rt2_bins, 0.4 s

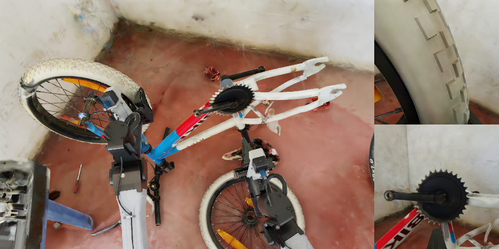R 356 -18 438, 90 29 31, 31 -95 -1, 0. L 457 290 527, 99 12 6, 10 -96 28, 50. Camera -8 1 1117, 52 18 -84, 10 -98 -15

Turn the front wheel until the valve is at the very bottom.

0 127 128 130 128 126 128 255 127 125 94 180 146 128 142
